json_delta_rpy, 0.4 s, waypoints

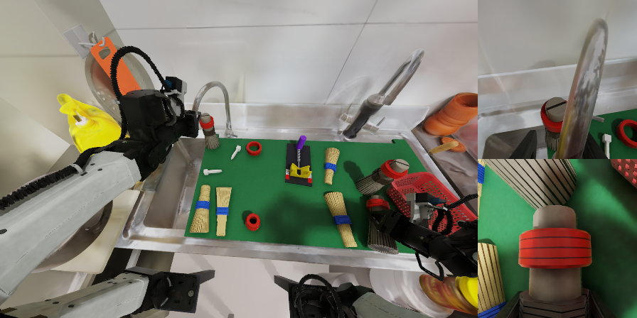R 221 -416 36, 60 10 -80, -32 -88 -35, 53. L 454 179 236, 92 -16 -36, -17 -99 1, 37. Camera 78 -2 556, 55 7 -83, 7 -100 -3

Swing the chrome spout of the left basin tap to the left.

{"right": {"grip": 0.13}, "left": {"position": {"x": 32.8, "y": 37.1, "z": 0.6}, "rotation": {"roll": -0.1, "pitch": -0.1, "yaw": -7.0}, "grip": 0.38}}
